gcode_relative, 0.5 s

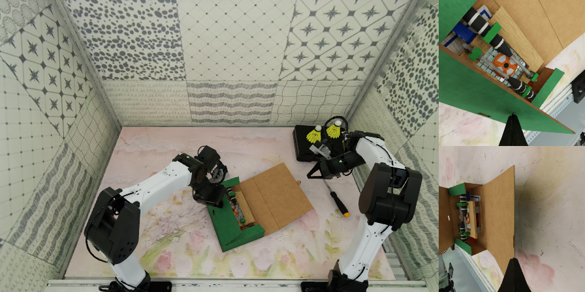R 370 -291 128, 4 68 -73, 27 -71 -65, 0. L 251 51 125, -11 -46 -88, -38 -80 46, 0. Camera -109 49 882, 64 1 -77, 0 -100 0

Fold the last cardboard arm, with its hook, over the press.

T1 G91 G1 X-0.1 Y-0.3 Z-0.3 A-0.1 B0.0 C0.0 S0.0
T2 G91 G1 X0.6 Y-12.0 Z-30.7 A2.7 B2.1 C-0.5 S0.0
